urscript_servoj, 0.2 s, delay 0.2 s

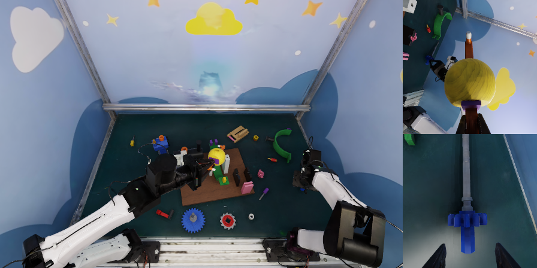R joints -15 75 41 -34 17 2, 255 -421 69, 27 -37 -89, -38 -89 25, 52. L joints -49 55 49 -6 9 -107, 205 16 318, 50 -84 -21, 37 -1 93, 11. Camera -132 60 879, 64 -2 -77, -1 -100 2
servoj([-0.2541, 1.3139, 0.7084, -0.5964, 0.2944, 0.0355]) # right
rq_move(115) # right
servoj([-0.8571, 0.9592, 0.8538, -0.1054, 0.1501, -1.8742]) # left
rq_move(224) # left

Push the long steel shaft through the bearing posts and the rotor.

servoj([-0.2723, 1.3795, 0.6577, -0.5047, 0.2772, 0.0090]) # right
rq_move(117) # right
rq_move(255) # left
